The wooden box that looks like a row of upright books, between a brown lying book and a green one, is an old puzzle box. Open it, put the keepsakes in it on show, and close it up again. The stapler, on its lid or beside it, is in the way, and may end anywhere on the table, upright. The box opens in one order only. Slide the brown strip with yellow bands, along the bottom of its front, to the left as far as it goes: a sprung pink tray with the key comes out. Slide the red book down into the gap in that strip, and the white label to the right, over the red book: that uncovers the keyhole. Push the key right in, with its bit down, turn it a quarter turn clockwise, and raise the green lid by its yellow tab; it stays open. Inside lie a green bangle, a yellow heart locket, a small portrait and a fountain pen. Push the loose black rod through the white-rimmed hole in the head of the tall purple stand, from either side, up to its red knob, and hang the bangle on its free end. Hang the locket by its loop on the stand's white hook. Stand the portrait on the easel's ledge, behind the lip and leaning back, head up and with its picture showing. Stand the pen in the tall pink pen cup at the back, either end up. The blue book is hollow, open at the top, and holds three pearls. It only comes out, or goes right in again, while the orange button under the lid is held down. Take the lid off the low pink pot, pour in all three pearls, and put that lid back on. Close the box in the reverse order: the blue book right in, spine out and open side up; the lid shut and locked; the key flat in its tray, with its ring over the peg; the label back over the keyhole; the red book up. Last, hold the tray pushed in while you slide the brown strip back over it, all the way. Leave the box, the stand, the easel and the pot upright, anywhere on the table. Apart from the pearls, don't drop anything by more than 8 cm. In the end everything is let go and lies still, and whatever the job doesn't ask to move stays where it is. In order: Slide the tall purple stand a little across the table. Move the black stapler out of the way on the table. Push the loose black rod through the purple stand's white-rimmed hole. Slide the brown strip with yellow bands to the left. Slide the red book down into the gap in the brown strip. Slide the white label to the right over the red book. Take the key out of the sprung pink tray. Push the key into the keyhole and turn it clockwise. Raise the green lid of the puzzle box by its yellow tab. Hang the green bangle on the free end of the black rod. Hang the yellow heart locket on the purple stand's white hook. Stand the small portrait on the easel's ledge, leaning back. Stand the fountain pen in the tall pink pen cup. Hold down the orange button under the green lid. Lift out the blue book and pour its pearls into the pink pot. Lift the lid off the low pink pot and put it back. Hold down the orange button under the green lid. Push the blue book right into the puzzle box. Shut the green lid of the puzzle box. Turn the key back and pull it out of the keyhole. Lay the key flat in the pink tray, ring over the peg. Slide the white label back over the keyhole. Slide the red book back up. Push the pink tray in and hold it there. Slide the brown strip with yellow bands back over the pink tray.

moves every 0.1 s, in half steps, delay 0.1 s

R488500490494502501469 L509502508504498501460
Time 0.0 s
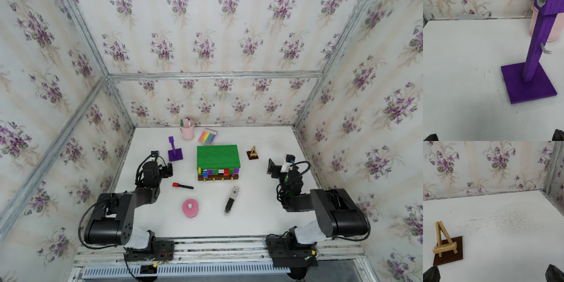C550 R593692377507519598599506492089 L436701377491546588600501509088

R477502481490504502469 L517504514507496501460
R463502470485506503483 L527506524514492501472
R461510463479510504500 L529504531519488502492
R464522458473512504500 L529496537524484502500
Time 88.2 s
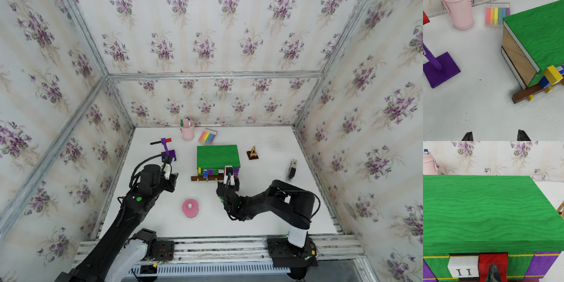C550 R524698364500521598600499501000 L461680351527559576595499467039

hold
hold
hold
hold
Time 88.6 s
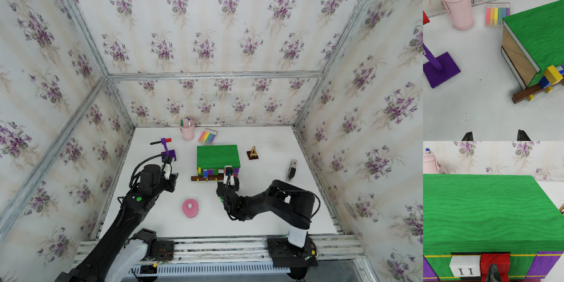C550 R524699364499522598600499502000 L461680351527559576595499467039

hold
hold
hold
hold
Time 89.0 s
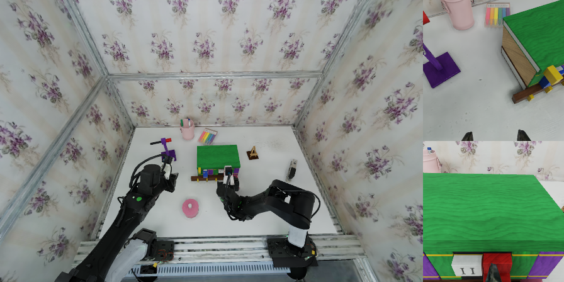C550 R524699364498522598600499502000 L461680351527559576595499467039

R503502500
R503506500
R503514500
R503522500
R504534498
R507540498
R504538498
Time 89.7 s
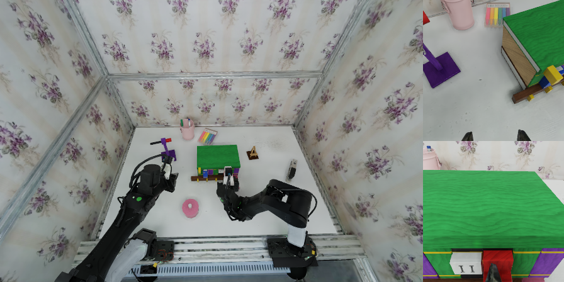C550 R524702364498522598600499502000 L461680351527559576595499467039

R504534498
R507532498
R507532498
R507532498
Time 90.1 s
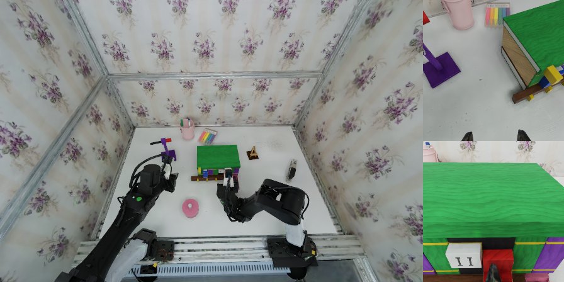C550 R524704364498521598600501502000 L461680351527559576595499467039

R507534498497500495500
R508530496497498495500
R508528496497500495500
R508526496497500495500
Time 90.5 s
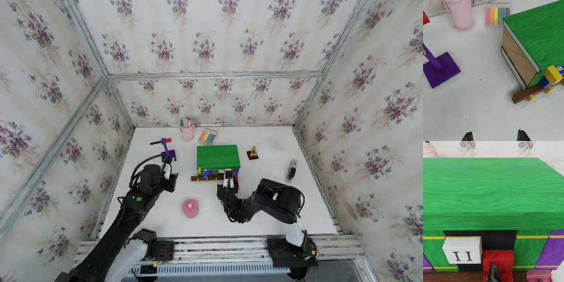C550 R524706364497521598600501503000 L461680351527559576595499467039

R508524496496500492500
R508522496496500492500
R508520496498500493500
R508520496497500495500
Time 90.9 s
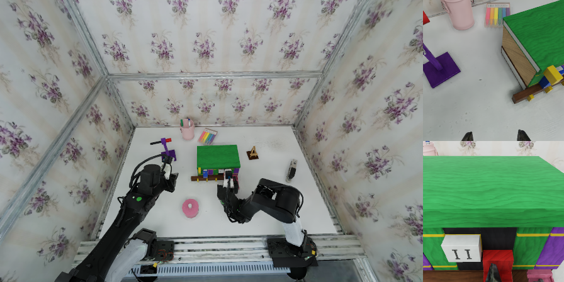C550 R524707364497521598600501503000 L461680351527559576595499467039

R508520496497500495500
R508520496495500493500
R508520496495500493500
R508520496495500493500
R508520496495500493500
R508520496495500493500
R508520496497500495500
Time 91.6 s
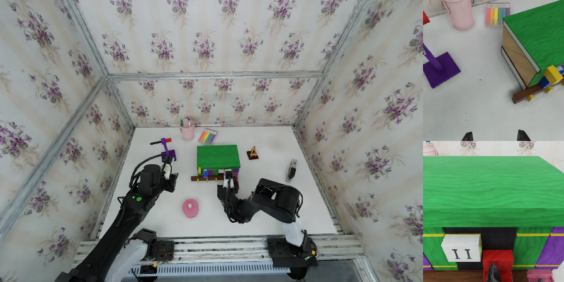C550 R524707364497521598600500503000 L461680351527559576595499467039

R507518498497500495500
R506514499
R504512498
R504512498
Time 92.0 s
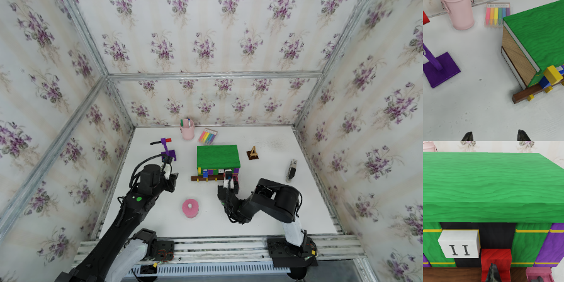C550 R524708364497521598600500503000 L461680351527559576595499467039

R504512498
R504512498
R504512498
R504512498
R504512498
R504512498
R504512498
R504512498
R504504495497502495500
R503496493497502495500
